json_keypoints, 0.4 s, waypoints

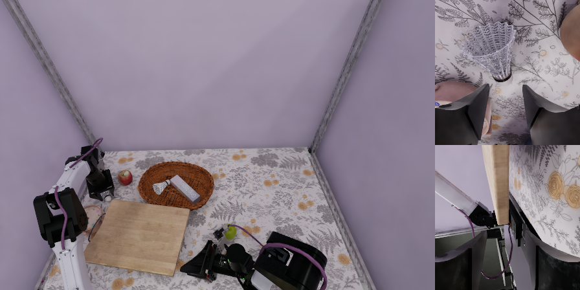R 148 42 85, 27 94 -21, -4 -21 -98, 51. L 467 436 40, 20 11 -97, 42 -91 -1, 45. Camera -75 -62 885, 71 0 -71, -2 -100 -1
{"right": {"points": [116.1, -71.0, 110.4, 150.0, 49.1, 119.6, 146.9, 34.3, 50.2]}, "left": {"points": [443.2, 423.6, 157.1, 480.9, 407.0, 39.9, 453.7, 465.6, 40.6]}}

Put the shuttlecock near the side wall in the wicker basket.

{"right": {"points": [115.6, -70.8, 110.2, 149.9, 49.1, 118.7, 146.4, 34.6, 50.6]}, "left": {"points": [448.6, 429.0, 133.2, 487.5, 413.2, 16.3, 459.8, 471.3, 16.9]}}
